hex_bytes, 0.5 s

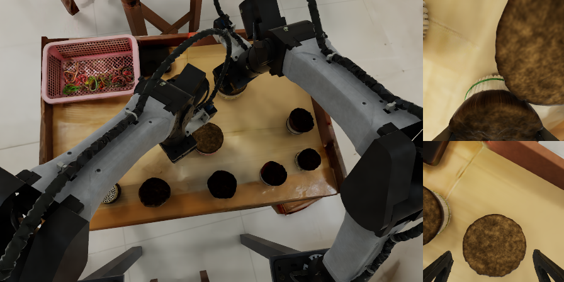R 107 557 336, -23 92 32, 78 -2 62, 91. L -35 604 161, 0 100 0, 61 0 -79, 60. Camera 636, 9 96 27, 100 -10 0

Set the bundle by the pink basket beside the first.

80080080080080080004881E814806800800800871
